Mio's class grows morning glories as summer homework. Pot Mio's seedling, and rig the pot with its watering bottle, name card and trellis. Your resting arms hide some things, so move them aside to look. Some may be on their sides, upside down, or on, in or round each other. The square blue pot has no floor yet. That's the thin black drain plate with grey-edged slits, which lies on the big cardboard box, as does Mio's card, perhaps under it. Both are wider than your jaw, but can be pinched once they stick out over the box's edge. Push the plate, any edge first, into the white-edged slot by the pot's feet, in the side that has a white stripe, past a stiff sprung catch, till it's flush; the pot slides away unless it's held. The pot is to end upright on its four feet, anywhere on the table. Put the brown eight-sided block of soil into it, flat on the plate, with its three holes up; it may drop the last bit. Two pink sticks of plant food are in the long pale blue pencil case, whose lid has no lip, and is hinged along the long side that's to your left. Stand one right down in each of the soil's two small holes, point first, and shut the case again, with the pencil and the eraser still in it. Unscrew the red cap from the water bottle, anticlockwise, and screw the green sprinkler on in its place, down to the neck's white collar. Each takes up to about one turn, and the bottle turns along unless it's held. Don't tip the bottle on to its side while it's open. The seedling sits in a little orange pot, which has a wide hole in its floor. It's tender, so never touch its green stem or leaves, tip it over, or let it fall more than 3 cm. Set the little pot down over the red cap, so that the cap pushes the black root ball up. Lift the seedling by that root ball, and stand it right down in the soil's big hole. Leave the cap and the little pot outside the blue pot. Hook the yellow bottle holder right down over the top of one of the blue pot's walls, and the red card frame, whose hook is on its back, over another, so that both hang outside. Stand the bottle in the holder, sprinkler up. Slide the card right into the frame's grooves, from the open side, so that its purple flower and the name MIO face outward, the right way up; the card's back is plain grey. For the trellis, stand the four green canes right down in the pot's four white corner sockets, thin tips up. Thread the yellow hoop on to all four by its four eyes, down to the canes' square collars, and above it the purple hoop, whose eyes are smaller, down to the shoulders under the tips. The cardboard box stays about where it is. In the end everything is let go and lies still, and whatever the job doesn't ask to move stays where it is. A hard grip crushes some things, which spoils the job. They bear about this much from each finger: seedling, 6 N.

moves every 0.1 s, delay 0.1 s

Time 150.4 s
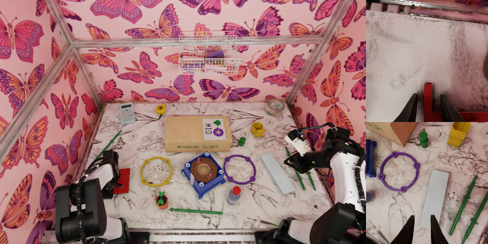C551 R602678347469586541588509547023 L405718325449586497488497599031

R501488506505499500500 L500503499
R501489505505499500500 L500503499
R501493503503500501500 L501503499
R500495502 L501502500
